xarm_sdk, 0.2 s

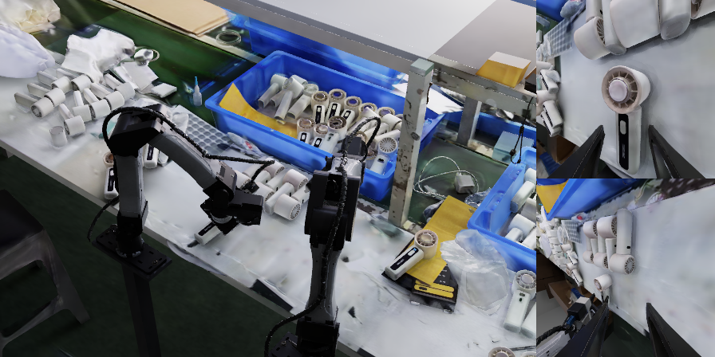R 346 -41 135, 16 62 -77, 3 -78 -62, 50. L 214 159 52, 48 42 -77, -3 -87 -50, 57. Camera -778 -762 1313, 61 47 -64, 61 -79 0
right.set_servo_cartesian([346.4, -40.6, 135.4, -141.0, -8.2, -4.1])
right.set_gripper_position(455)
left.set_servo_cartesian([213.5, 158.7, 52.3, -147.0, -23.8, -16.9])
left.set_gripper_position(517)

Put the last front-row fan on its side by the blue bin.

right.set_servo_cartesian([346.4, -40.6, 135.2, -141.0, -8.2, -4.1])
right.set_gripper_position(454)
left.set_servo_cartesian([220.6, 165.3, 35.2, -147.1, -23.5, -16.9])
left.set_gripper_position(525)
